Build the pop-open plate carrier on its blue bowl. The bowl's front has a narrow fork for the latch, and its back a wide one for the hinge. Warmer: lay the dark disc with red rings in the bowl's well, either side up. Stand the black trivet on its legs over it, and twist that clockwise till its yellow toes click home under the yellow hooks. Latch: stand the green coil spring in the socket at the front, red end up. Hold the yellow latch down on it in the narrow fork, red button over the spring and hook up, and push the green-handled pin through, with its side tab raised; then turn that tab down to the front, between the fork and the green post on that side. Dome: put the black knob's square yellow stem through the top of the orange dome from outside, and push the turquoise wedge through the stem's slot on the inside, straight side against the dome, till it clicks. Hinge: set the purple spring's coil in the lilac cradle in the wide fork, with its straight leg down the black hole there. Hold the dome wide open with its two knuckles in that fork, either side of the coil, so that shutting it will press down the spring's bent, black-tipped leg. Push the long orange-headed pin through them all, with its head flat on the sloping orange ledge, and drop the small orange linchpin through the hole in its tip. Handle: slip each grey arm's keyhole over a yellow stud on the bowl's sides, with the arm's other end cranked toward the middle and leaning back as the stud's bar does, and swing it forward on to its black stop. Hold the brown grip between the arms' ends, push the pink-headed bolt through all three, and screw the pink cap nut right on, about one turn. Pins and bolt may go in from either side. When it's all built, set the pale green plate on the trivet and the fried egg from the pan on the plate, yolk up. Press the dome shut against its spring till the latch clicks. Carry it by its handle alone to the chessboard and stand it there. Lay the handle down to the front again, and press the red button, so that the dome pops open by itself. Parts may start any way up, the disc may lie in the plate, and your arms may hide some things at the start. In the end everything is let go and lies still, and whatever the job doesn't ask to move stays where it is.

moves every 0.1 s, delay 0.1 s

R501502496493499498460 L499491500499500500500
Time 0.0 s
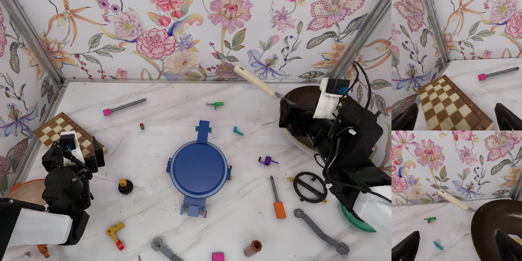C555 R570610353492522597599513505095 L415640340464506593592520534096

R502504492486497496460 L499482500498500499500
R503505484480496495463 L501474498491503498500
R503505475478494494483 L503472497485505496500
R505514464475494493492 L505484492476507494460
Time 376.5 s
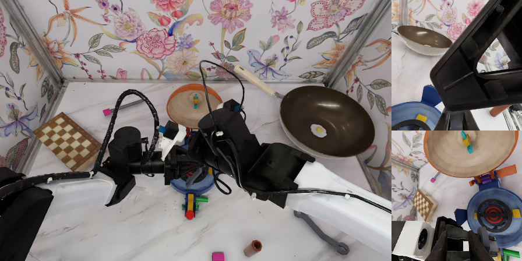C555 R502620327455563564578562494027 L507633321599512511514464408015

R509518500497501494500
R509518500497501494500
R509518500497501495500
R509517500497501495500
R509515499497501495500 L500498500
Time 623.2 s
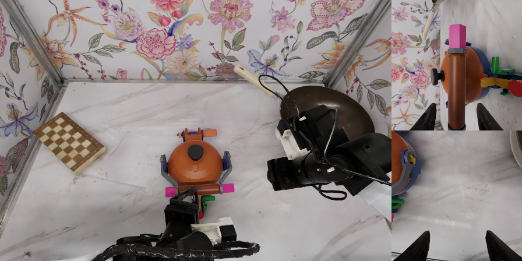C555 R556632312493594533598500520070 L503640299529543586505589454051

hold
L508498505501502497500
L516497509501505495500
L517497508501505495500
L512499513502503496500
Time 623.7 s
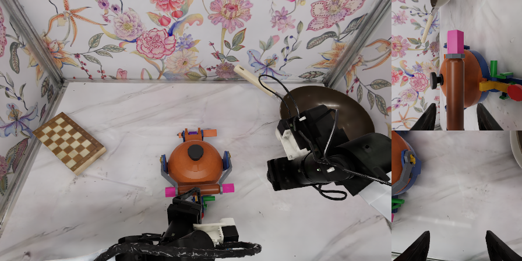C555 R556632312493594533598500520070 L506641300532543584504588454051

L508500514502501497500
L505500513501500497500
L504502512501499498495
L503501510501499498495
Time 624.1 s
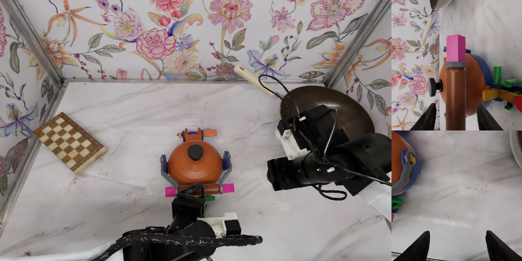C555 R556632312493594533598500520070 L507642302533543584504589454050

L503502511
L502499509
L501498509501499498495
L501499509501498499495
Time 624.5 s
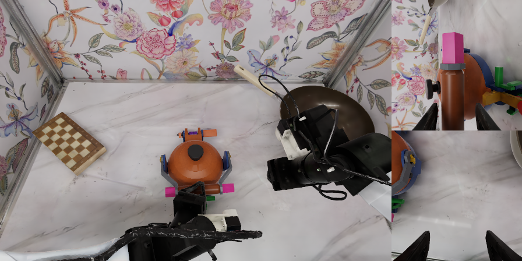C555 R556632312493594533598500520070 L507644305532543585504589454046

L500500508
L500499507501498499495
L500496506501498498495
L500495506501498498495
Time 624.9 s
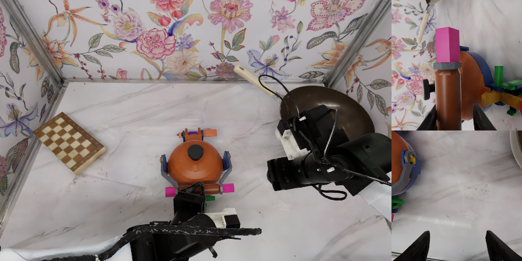C555 R556632312493594533598500520070 L507646306530544585502588453040

L500496505501499498495
L500496505501499498495
L500497504501499498495
L500497503501499499495
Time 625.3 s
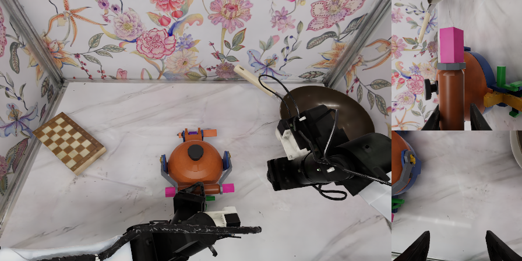C555 R556632312493594533598500520070 L507645306530543585504588454033

L500498503500499499495
L500499502500499499495
L500499502500500500495
L500500501500500500495
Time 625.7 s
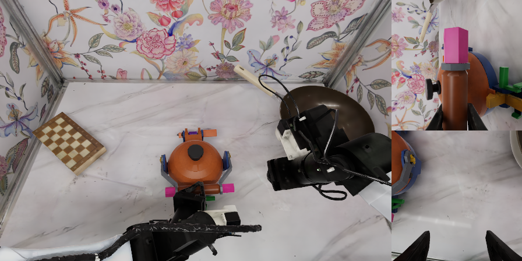C555 R556632312493594533598500520070 L507644307530543585505589454026

L500500501500500500495
L500501501500500500495
L500500501500500500495
L500501500500500500509
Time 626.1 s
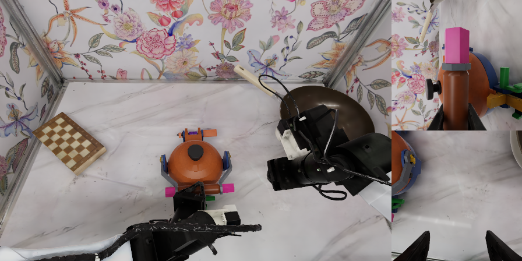C555 R556632312493594533598500520070 L507644307530543585505589454025

hold
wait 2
L498504499496501503500
L496509497492502505500
L497504498489503505500
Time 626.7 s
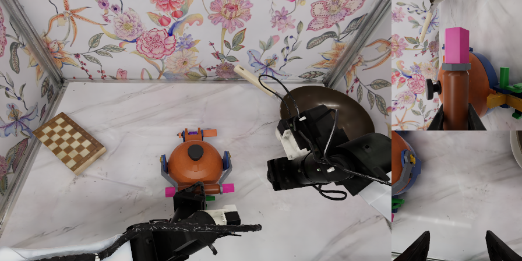C555 R556632312493594533598500520070 L507645307530543585505588453026

L497500498488504503500
L496493501487503503500
L495486504487503502500
L494479509487502502500
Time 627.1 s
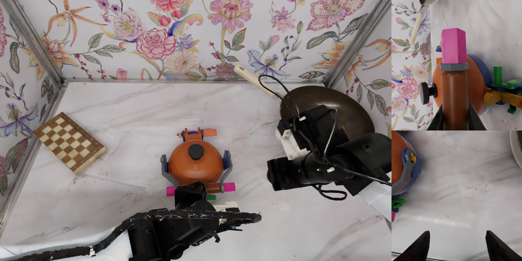C555 R556632312493594533598500520070 L508645307532554578501582443026

L493472513488500501500
L493467517490499500500
L495462520492499498500
L499461524493499496500
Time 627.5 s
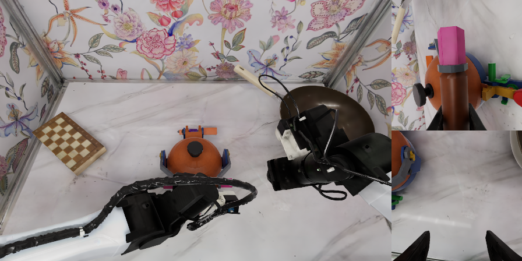C555 R556632312493594533598500520070 L505642311530568567497571430026

L501462526494499495500
L501468528494499495500
L502471529494500495500
L502472531496499495500
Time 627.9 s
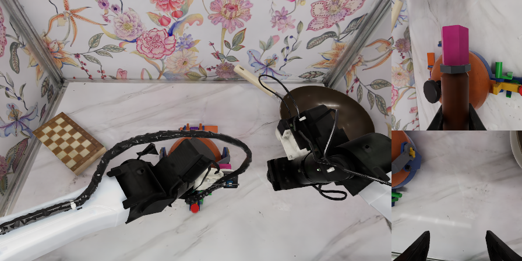C555 R556632312493594533598500520070 L504636318530576558500561421026

L502474531498498496500
L502476527501498496500
L501477525503497496500
L500477525505497496500
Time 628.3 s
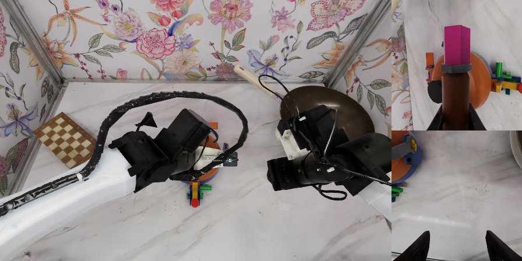C555 R556632312493594533598500520070 L504633324531580551501553415026

L500478526506496496500
L500478525507496496500
L500478525508496497500
L499478525509495497500
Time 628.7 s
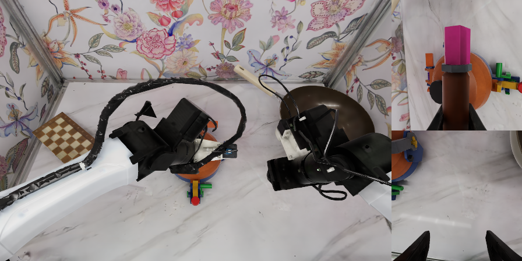C555 R556632312493594533598500520070 L505632327532582548502550413026

L499477526510495497500
L499476527511494496500
L499476526511494496500
L499476525511494496500
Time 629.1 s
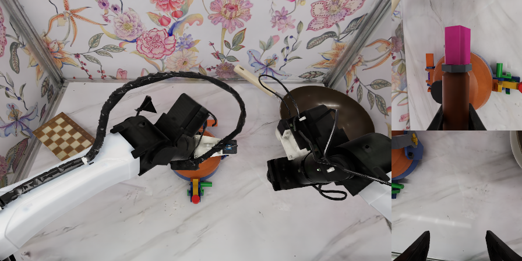C555 R556632312493594533598500520070 L505631328532582547502549413026

L499477523511495497500
L499477522511495497500
L499477521511495497500
L499477521511495497500
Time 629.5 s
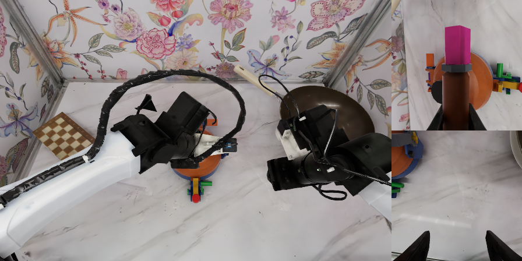C555 R556632312493594533598500520070 L505631329532582548503549413026

L499478520511495497500
L499478518511495497500
L500480515510496497500
L501482511508497497500
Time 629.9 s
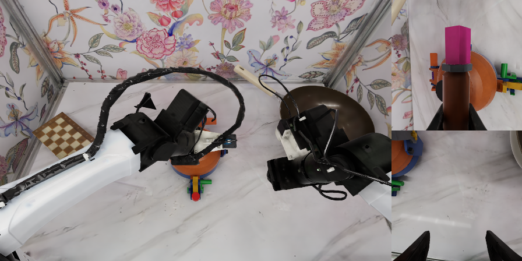C555 R556632312493594533598500520070 L504630332531580551505553415026

L502485507506499497500
L502487503504500497500
L503489501503500497500
L503490500502500497500
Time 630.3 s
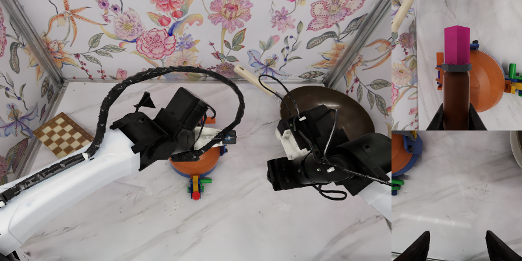C555 R556632312493594533598500520070 L504628335530578556507556418027

L503491499
L503491498
L503492498
L503492498
L503492498
L503492498
L503492498
L503493498
L503493498
L502493498
L503493498
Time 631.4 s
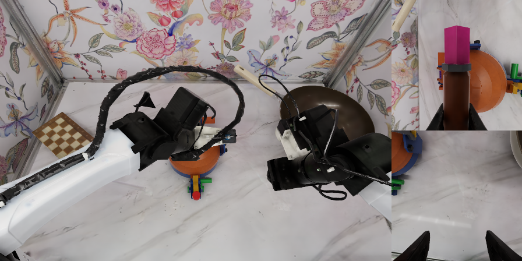C555 R556632312493594533598500520070 L504628335530577556507557418027

L502494498
L503494498
L503495498
L503497499
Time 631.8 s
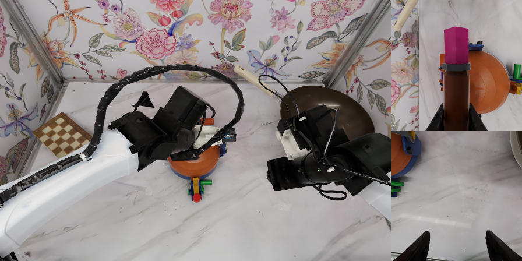C555 R556632312493594533598500520070 L503627335530577557509557418027

L503498499
L503500499
L503501499
L502501499
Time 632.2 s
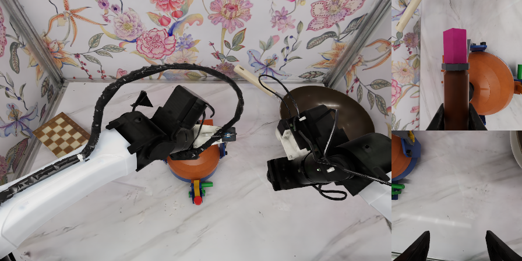C555 R556632312493594533598500520070 L503626335531576557509558419027

L502502500
L502502500
L502502499
L502502499
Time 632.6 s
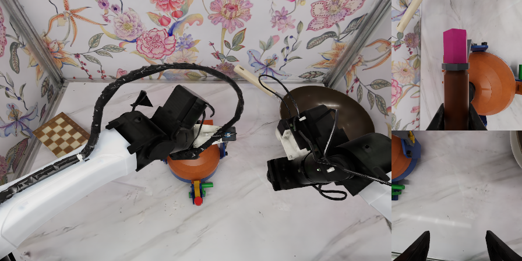C555 R556632312493594533598500520070 L503626335531576557509558419027

L501502500
L501503500
L501503499
L501503499
